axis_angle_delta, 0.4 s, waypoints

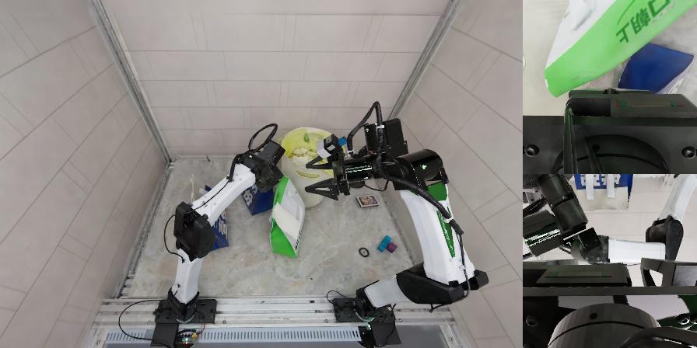R 229 -78 472, 15 89 -42, -99 15 -4, 73. L 407 2 229, 44 -26 -86, -43 78 -46, 0. Camera -131 56 899, 65 -1 -76, -1 -100 1

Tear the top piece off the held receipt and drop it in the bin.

right rotation: -0.81 -0.59 -0.03 0.1; gripper: 7.3
left position: -4.3 1.2 8.3; rotation: -0.04 -1.00 0.05 27.0; gripper: 0.0
